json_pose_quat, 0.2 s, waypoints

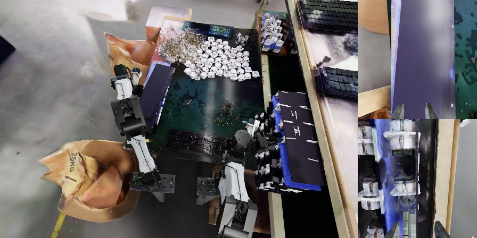R 166 -352 307, 16 -99 0, 0 0 100, 43. L 463 292 178, 47 -18 -87, -17 -98 11, 26. Camera -152 43 1049, 47 2 -88, 7 -100 2
{"right": {"position": [0.166, -0.352, 0.307], "rotation": [0.703, 0.706, 0.056, 0.059], "gripper": 0.043}, "left": {"position": [0.463, 0.292, 0.178], "rotation": [0.077, 0.963, -0.068, 0.248], "gripper": 0.026}}

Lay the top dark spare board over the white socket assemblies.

{"right": {"position": [0.166, -0.352, 0.308], "rotation": [0.703, 0.707, 0.056, 0.056], "gripper": 0.044}}
